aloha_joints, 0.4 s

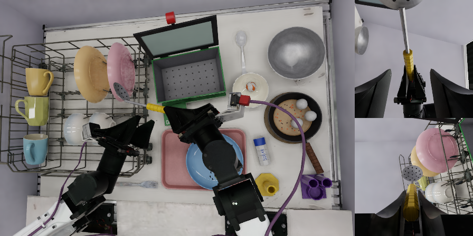R joints 23 70 59 -4 -10 80, 352 -89 331, 81 53 -25, -14 -24 -96, 16. L joints -50 78 47 29 -28 -105, 325 -5 319, 93 -37 -3, 12 22 97, 58. Camera 288 -206 876, 8 19 -98, 0 -98 -19
[-0.876, 1.359, 0.813, 0.513, -0.491, -1.838, 0.65, 0.399, 1.218, 1.029, -0.067, -0.171, 1.398, 0.18]

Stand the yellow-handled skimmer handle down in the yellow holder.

[-0.876, 1.359, 0.813, 0.513, -0.491, -1.838, 0.65, 0.395, 1.229, 1.033, -0.048, -0.192, 1.404, 0.00]
